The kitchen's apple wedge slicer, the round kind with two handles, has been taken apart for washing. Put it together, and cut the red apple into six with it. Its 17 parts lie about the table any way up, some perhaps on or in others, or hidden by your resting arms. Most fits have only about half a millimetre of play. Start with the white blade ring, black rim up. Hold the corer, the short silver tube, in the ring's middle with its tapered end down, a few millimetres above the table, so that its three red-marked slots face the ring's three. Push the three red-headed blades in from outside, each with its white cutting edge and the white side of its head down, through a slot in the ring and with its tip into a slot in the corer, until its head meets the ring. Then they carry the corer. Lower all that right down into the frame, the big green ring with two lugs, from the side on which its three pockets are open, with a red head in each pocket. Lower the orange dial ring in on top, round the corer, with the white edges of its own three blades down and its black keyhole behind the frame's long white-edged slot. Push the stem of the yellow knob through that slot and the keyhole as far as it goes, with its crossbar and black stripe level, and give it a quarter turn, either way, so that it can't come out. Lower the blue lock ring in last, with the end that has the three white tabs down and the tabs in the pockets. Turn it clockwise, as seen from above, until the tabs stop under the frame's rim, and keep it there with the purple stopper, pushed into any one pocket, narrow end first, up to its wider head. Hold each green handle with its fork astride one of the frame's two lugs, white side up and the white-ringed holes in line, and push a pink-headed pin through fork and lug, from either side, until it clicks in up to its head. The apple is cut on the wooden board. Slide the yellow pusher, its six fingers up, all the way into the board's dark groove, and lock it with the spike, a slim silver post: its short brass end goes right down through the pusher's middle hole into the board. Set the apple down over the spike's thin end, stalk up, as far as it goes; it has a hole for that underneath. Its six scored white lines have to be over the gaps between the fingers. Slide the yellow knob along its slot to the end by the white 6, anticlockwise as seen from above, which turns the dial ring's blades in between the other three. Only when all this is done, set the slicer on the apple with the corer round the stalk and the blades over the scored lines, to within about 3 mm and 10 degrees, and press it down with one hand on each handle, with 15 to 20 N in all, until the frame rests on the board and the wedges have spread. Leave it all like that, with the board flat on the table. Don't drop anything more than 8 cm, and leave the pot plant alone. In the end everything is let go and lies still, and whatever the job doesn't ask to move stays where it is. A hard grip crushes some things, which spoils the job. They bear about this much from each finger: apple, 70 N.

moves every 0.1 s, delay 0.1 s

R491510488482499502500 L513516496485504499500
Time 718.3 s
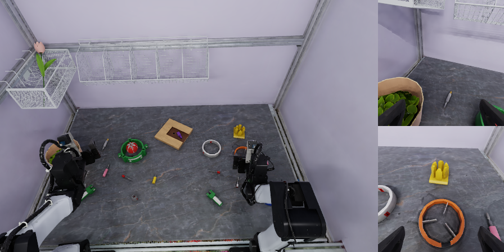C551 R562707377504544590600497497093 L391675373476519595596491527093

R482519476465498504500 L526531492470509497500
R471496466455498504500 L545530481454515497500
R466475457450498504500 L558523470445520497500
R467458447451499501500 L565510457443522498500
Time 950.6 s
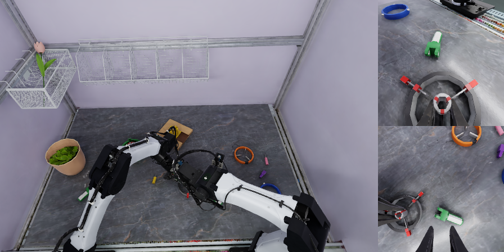C551 R522691338521587544589502454021 L498717346569551449441501420020

R493514511453529536500
R478518517458530541500
R462526524465531544500
R453531529471533545500
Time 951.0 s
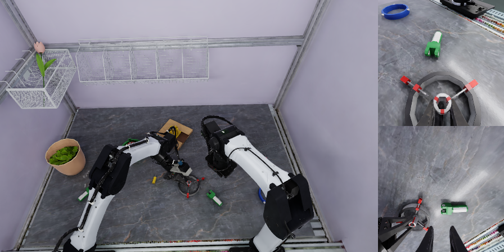C551 R526693348498600502565503424021 L498717346569551449441501420020

R456539525480526535500
R462543523489518526500
R475539511494510516500
R488538500494505509500
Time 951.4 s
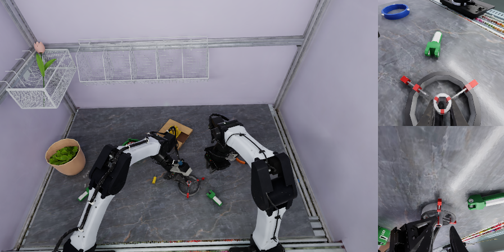C551 R518704355471595488543502410021 L498717346569551449441501420020

R493528496494502506500
R494519498495501505500
R494512499496501505500
R495510498496501505500
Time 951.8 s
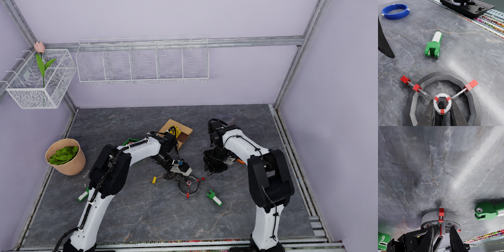C551 R517710355469594487541501409021 L498717346569551449441501420020

R495510497496501505500
R495510497496501505500
R496510497496501504500
R498507498497501503500
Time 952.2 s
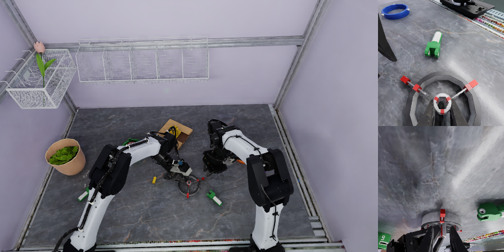C551 R516712355467593486541501409021 L498717346569551449441501420020

R499502499
hold
hold
hold
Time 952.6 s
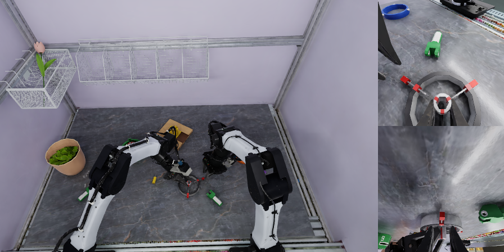C551 R516713355464592484540500408021 L498717346569551449441501420020

hold
R497506501500500503500
R493512501499500507500
R492515500499500506500
R493515500499499503500
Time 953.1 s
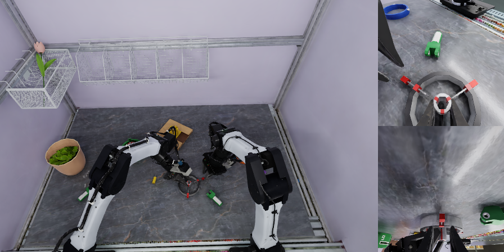C551 R515715354461591484539500408021 L498717346569551449441501420020

R494512499
R494510498500498500500
R496507497
R496505498
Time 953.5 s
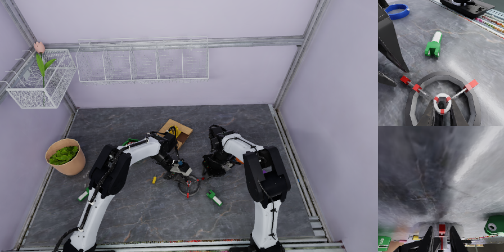C551 R514718354460590483539500408021 L498717346569551449441501420020

R496503498
R496502498
R496502498
R496502498
R497502498
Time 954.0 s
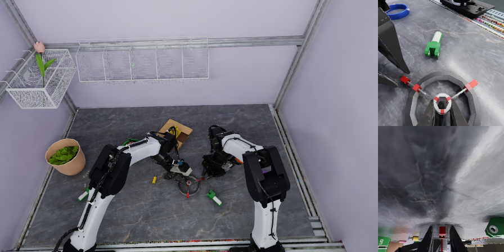C551 R514719354460590483540500408021 L498717346569551449441501420020

R498501499
hold
hold
R500500501500500500478
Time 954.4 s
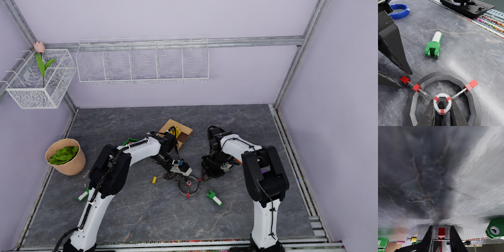C551 R514719354460590482540500408021 L498717346569551449441501420020

R500500500500500500478
R500500500500500500493
R500500500500500500494
R500500500500500500494
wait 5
R500499500
R499499500500501498494
R498499500
R498499500501501497494
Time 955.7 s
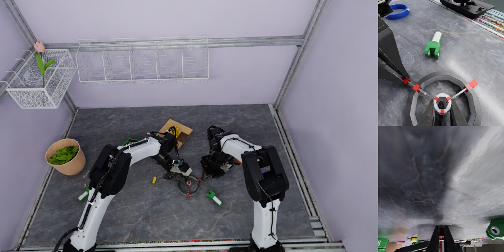C551 R513719353460590482540499408007 L498717346569551449441501420020

R497499500502501496494
R498498500502501496494
R498498500502501496494
R498497500503500496494
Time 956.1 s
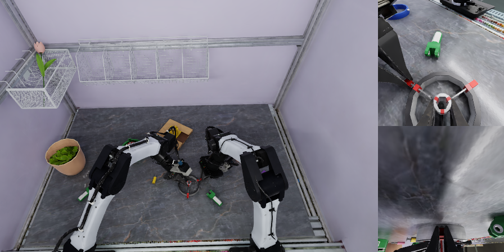C551 R512719353461590482539498408007 L498717346569551449441501420020

R500497501503500497494
R501497501503500497494
R502497501503500497494
R502497502503500497494
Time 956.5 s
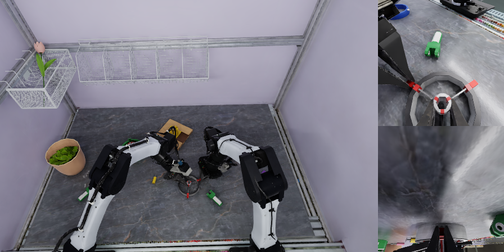C551 R511719352462591482539498408007 L498717346569551449441501420020

R502497502503500498494
R503497502503500498494
R502497502
R502498502
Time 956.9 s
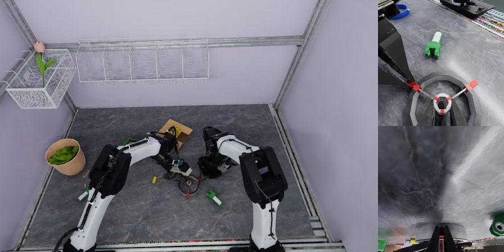C551 R511719352463591482540498408007 L498717346569551449441501420020

R502498501
R502498501
R502498501
hold
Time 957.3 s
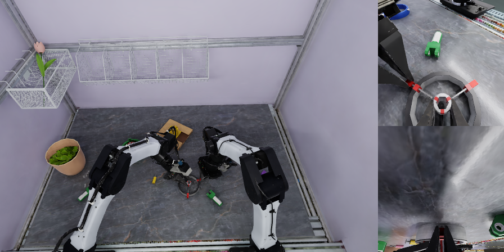C551 R511719353464592484540500408007 L498717346569551449441501420020

hold
hold
R498498499500502499494
R497498498500504498494
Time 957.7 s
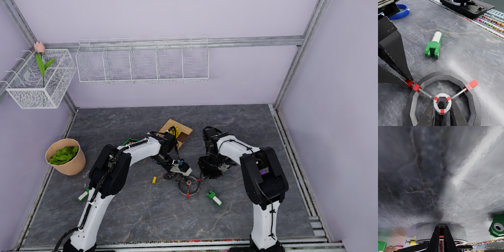C551 R512719353465592484540500408007 L498717346569551449441501420020

R497498498500502498494
R497498497500500499494
R496498498499496500494
R496498500499494501494
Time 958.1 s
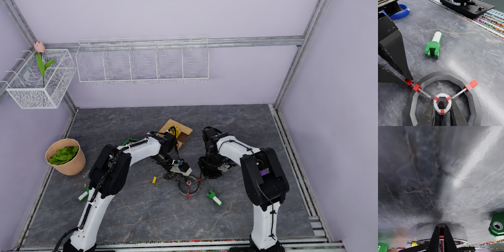C551 R512719353466593486537499407007 L498717346569551449441501420020

R496498500499497502494
R496499501499499502494
R496499499498502502494
R497499498498504502494
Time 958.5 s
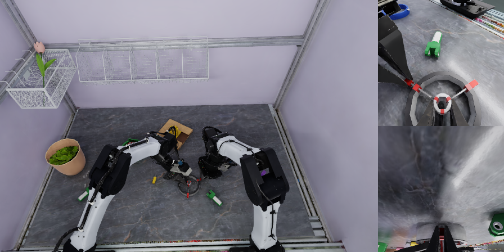C551 R512718353466593486539500408007 L498717346569551449441501419020

R497499498498501503494
R497499497498498503494
R496499498498495503494
R496499499498494503494
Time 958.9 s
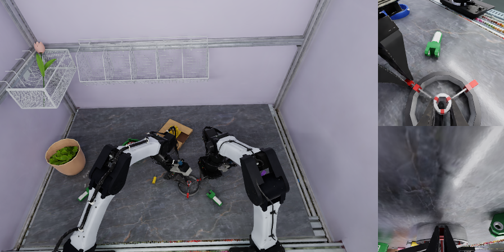C551 R512719353466593486538500407007 L498717346569551449441501419020

R495499500497498504494
R495499501497502504494
R495499499496504504494
R496499497496506504494
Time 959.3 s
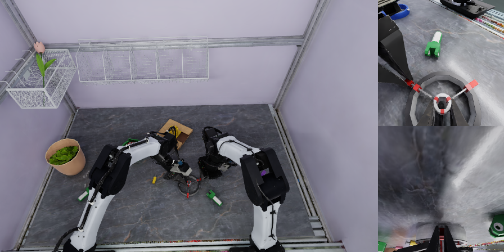C551 R512719353466593486540501408007 L498717346569551449441501419020

R496499496496501505494
R497499496496496505494
R497499498497494504494
R496499499497494504494
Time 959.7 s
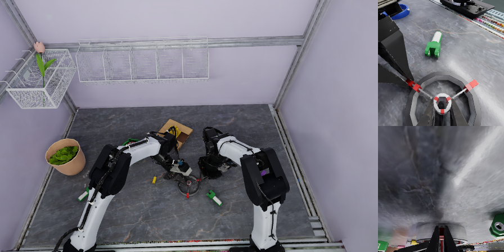C551 R511719353464592486539501408007 L498717346569551449441501419020

R496499500496499504494
R496499501496504504494
R497499500496506504494
R497500498496506504494
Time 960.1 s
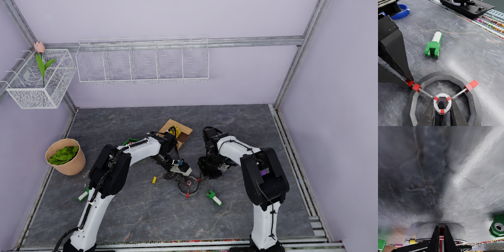C551 R511719353464592485540501408007 L498717346569551449441501419020

R498500497497503502494
R498499497498500499494
R497498498499498498494
R497498499500498497494
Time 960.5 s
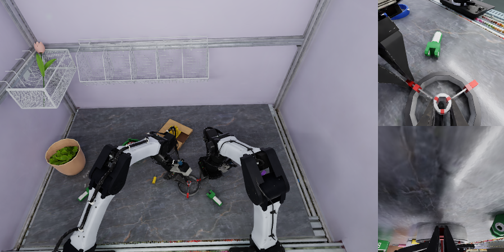C551 R511719353463592485537500407007 L498717346569551449441501419020

R497497499
R497497499
R497497499
R497498499
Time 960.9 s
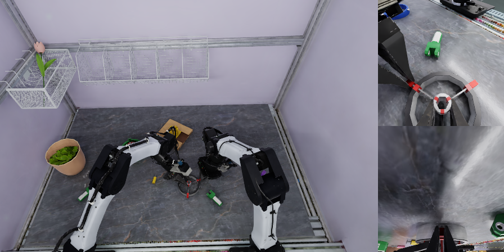C551 R511719352464592485538500408007 L498717346569551449441501419020

R497497499
R498498499
R498499499
R498499499
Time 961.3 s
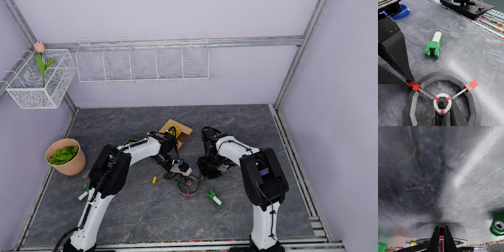C551 R511719352466593486539500408007 L498717346569551449441501419020

hold
hold
hold
hold
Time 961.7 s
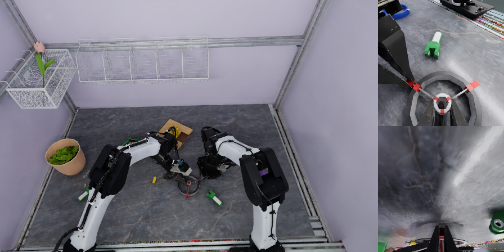C551 R511718352467593485539499408007 L498717346569551449441501419020

hold
R500501499498502500494
R500501499497503498494
R499501499498502497494
R498501499499500496494
R498501500500499498494
R498502501500498501494
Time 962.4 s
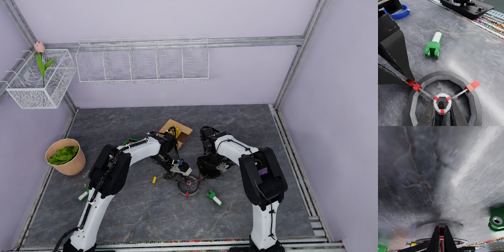C551 R511718352468593484537497407007 L498717346570551449441501419020

R497502500500499501494
R496502500500500500494
R496502500
R497502500
R497502500
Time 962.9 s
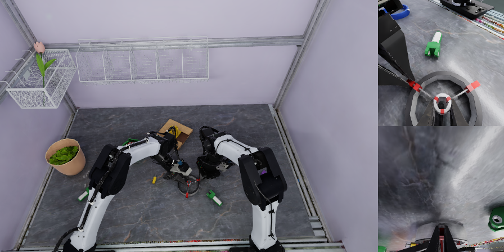C551 R511718352469594484537496407007 L498717346570551449441501419020

R497502500
R497502500
R498502500
hold
hold
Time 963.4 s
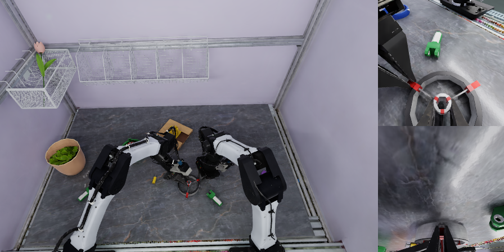C551 R510718352469594484537496407007 L498717346570551449441501419020

hold
R500501500501500500516
R500501500501500500516
R500501500501500500513
R503502500
R504502500
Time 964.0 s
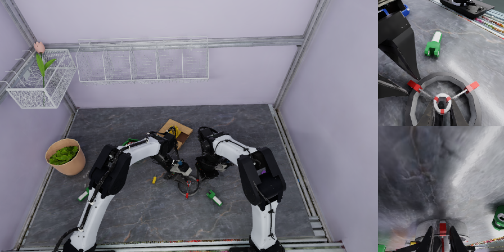C551 R509718352468593484538497408021 L498717346569551449441501419020

R504502500
R504501500
R504501500
R504500500
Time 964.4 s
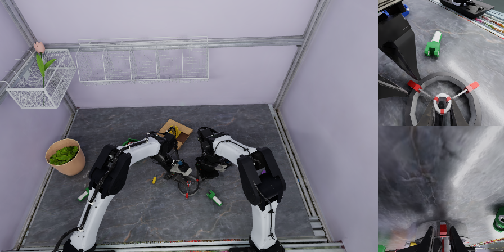C551 R509718352468594484538497408021 L498717346569551449441501419020

R503500500
R502499500
hold
R509487497497499499500
R517474494495498498500
R526456492498494493500
R531441492503489488500
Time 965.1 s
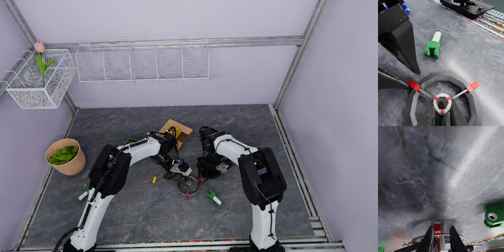C551 R512716351470594481538493408021 L498717346569551449441501419020

R544438490515477474500
R556442490525467462500
R547455484532463456500
R532465483535463455500
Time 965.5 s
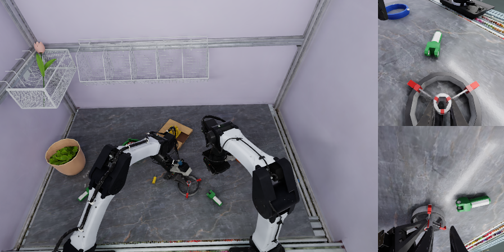C551 R522699350494600497554500416021 L498717346569551449441501419020

R508478483540465459500
R488484492546467465500
R463493493550469474500
R444497493553471483500
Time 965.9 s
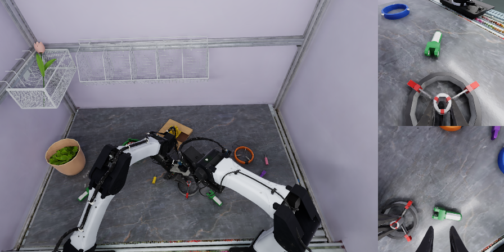C551 R522695338525590536585498448021 L498717346569551449441501419020

R431508490548475491500
R426516488543478496500
R438527492531485498500
R453532494522489500500
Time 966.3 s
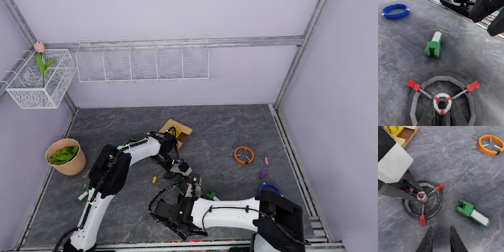C551 R502702329516564575598497481021 L498717346569551449441501419020

R476528499513495501500
R491526502508498499500
R497514503506499500500
R497506502505500500500
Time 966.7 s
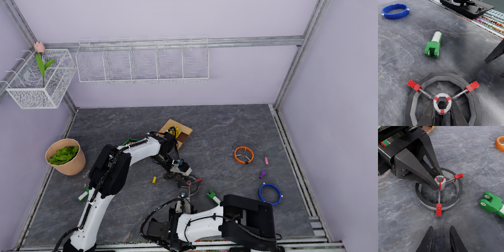C551 R496714327513556582599496487021 L498717346569551449441501419020

R496499502504500501500
R496498502504499500500
R496498502504499500500
R496498502504499499500
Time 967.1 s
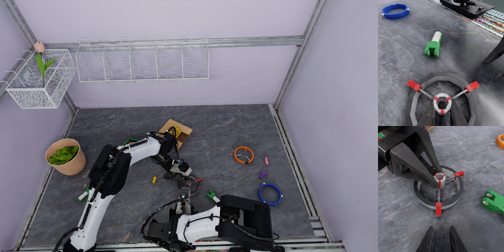C551 R496715327513556582599497487021 L498717346569551449441501419020

R497498501503499499500
R498499501
R498498501
R498498501
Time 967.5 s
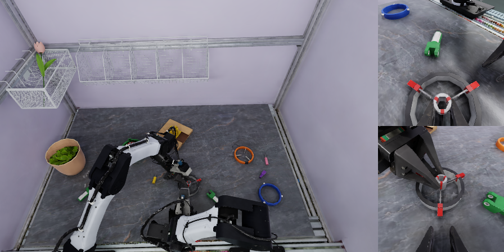C551 R495715327512553584599497488021 L498717346569551449441501419020

hold
hold
hold
R496504507501499503500
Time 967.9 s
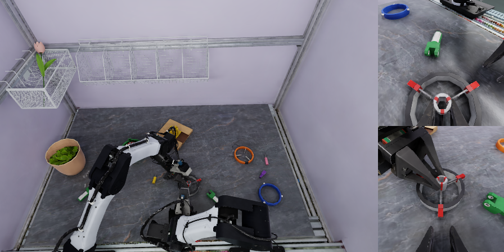C551 R495714328512553584599497488021 L498717346569551449441501419020

R493508513503499506500
R497510515503499505500
R505511514502501501500
R508509512
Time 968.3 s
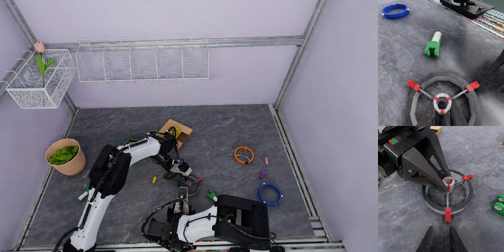C551 R493716330509552585599501489021 L498717346569551449441501419020

R509508510500502499500
R509507507
R508506504
R508505504
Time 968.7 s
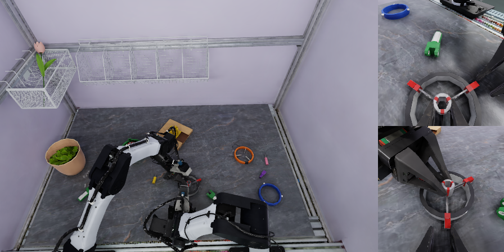C551 R493717332509551586599501489021 L498717346569551449441501419020

R508506504
R508506504
R508505504
R508505503
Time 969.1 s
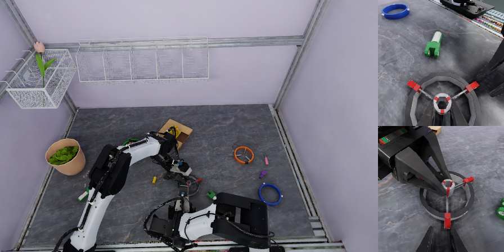C551 R493717332509551586599501489021 L498717346569551449441501419020

R507505503
R506505503
R506505502
R506505502
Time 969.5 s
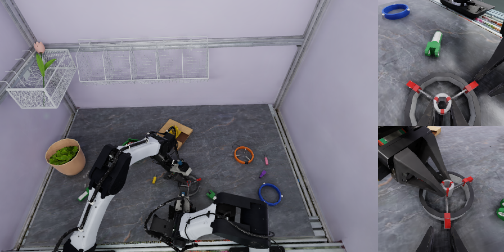C551 R494717332509550586599501489021 L498717347569551449441501419020

R506505502
R506505502
R506505502
R506505502
R506505502
R506505502
R506505502
R506505502
R506505502
R506505502
R506505502
R509501496498502498500
R512498489498503497500
R508495484498502497500
R500491481499500499500
R494490485
R495492491
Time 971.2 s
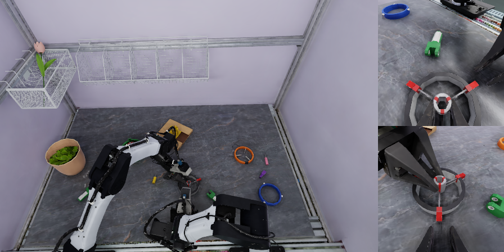C551 R495717329511551585599499488021 L498717347569551450441501419020

R499494496
R499494497
R498494497
R498494497
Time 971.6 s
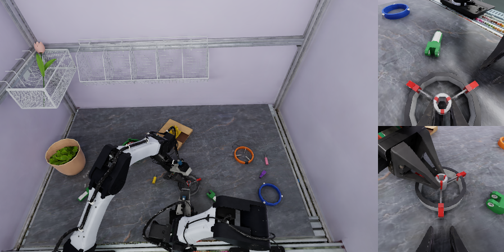C551 R495716328511551585599499488021 L498717347569551450441501419020

R498494497
R498495498
R498496499
R498496500
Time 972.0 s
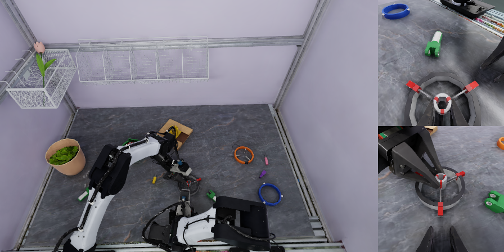C551 R495716328511551585599499488021 L498717347569551450441501419020

R498497500
R499498500
hold
hold
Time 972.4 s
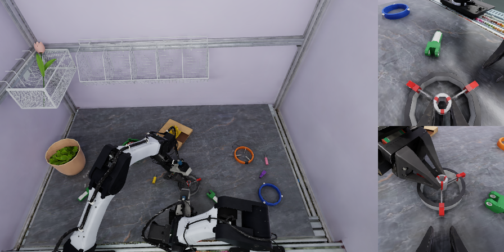C551 R495715328511551585599500488022 L498717347569551450441501419020

hold
R498503507500498501500
R495506515501497502500
R498508516500497501500
R503510516
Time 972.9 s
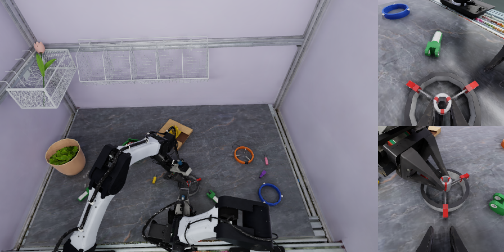C551 R494715329508551586599501490022 L498717347569551450441501419020

R505509512499500499500
R506510510
R504508507
R505508504
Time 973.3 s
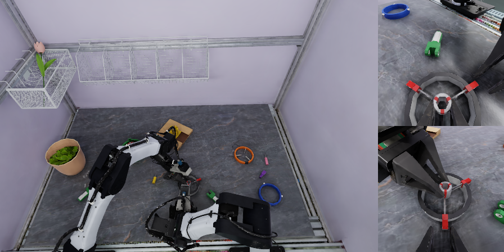C551 R494716333509550586599501490022 L498717347569551450441501419020

R503508502
R504508501
R504508501
R505508501
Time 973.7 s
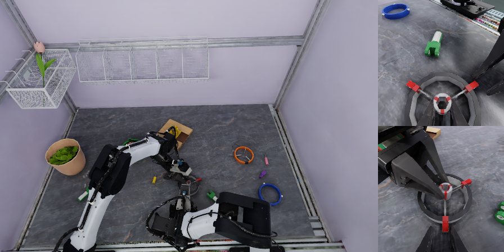C551 R494716333508550586599501490022 L498717347569551450441501419020

R504507501
R502506500
R500504500
R500503499
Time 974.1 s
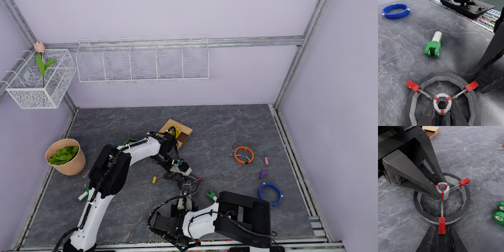C551 R495717334509551586599501489022 L498717347569551450441501419020

R500503499
R501502499
hold
hold
